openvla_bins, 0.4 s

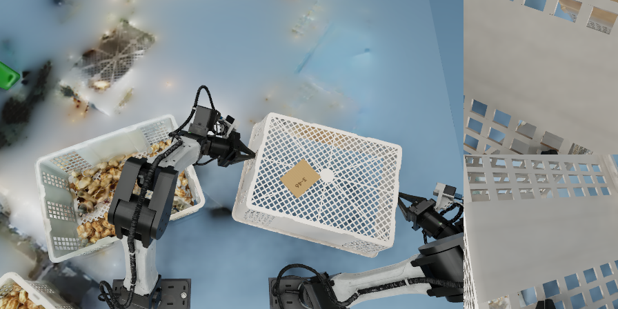R 485 120 852, -43 -56 71, 41 58 70, 0. L 58 1 872, 89 20 42, 46 -46 -76, 0. Camera 1059, 1 -36 -93

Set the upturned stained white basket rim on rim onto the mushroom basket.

121 118 108 129 133 124 0 117 121 106 129 123 123 0
